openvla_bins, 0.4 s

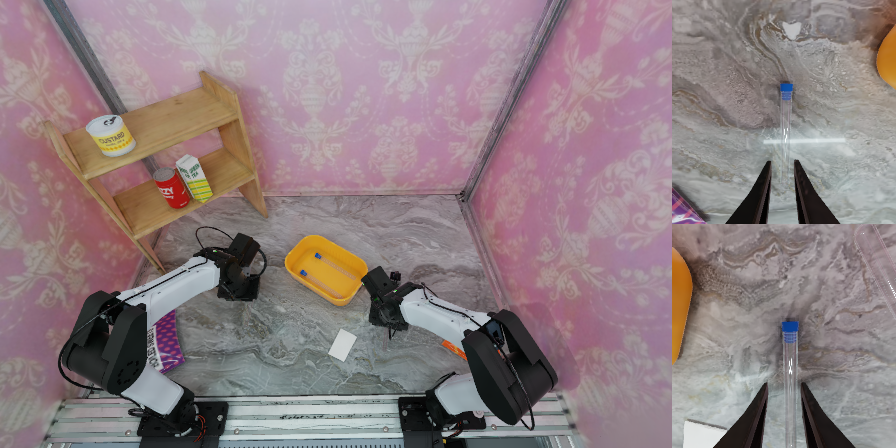R 143 268 877, 5 41 91, 98 18 -13, 33. L -257 203 883, -2 46 89, 100 4 1, 23. Camera 870, 0 -64 -77

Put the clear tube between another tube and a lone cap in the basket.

128 128 128 128 128 128 91 128 128 128 127 128 127 61
